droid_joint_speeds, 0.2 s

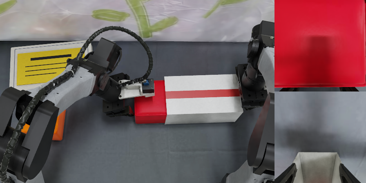R joints -15 98 66 -57 5 75, 285 -318 73, -1 -8 -100, -100 0 1, 74. L joints -27 105 62 -34 27 61, 285 0 44, -3 -49 -87, -100 2 2, 64. Camera -61 -6 954, 39 -2 -92, -4 -100 0

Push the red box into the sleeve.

[0.00, 0.00, 0.00, 0.00, 0.00, 0.00, 0.20, 0.00, 0.00, 0.01, 0.00, 0.00, 0.00, 0.31]
